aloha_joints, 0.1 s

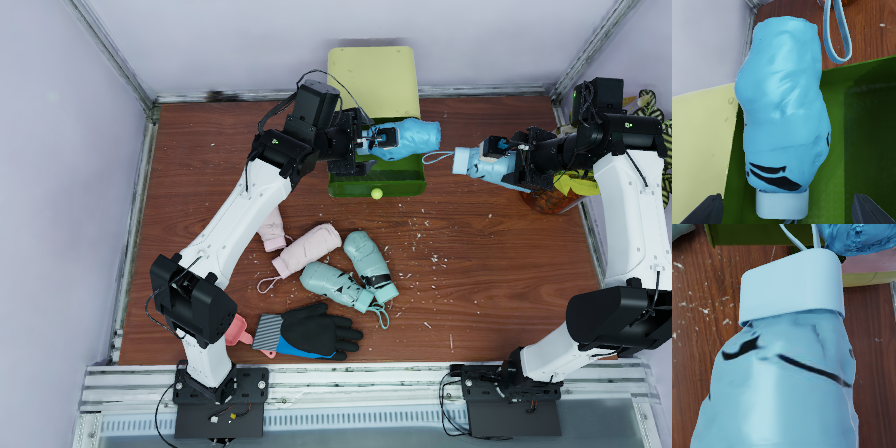R joints -6 103 107 -77 -28 -87, 388 -269 243, 30 44 -85, 95 -15 26, 45. L joints -29 113 110 -39 22 59, 436 -11 261, 42 -67 -62, -86 -7 -51, 68. Camera 15 45 927, 35 1 -93, -1 -100 -2
[-0.513, 1.968, 1.912, -0.686, 0.383, 1.031, 0.78, -0.108, 1.791, 1.860, -1.347, -0.486, -1.520, 0.51]

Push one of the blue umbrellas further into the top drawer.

[-0.513, 1.968, 1.912, -0.686, 0.383, 1.031, 0.80, -0.169, 1.980, 2.159, -1.597, -0.674, -1.760, 0.20]
